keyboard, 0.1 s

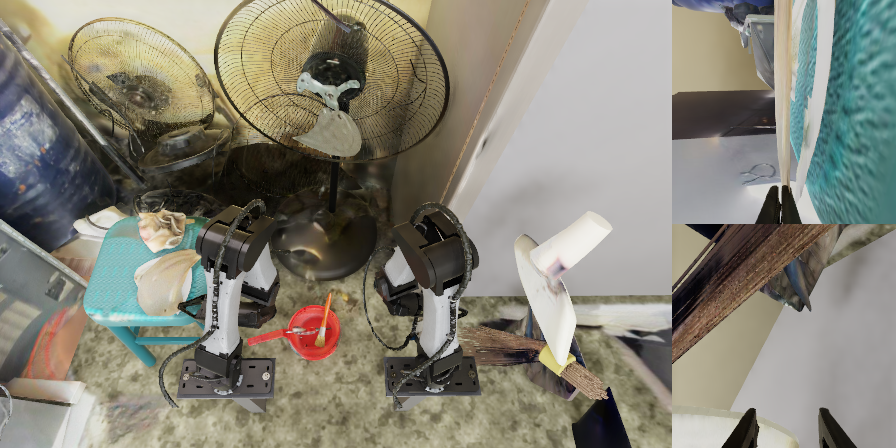R 317 941 337, 91 41 9, -29 47 84, 39. L -349 899 320, -98 11 15, 12 99 4, 4. Camera 1386, 1 85 52, 100 -1 0

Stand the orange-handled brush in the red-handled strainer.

L> x4
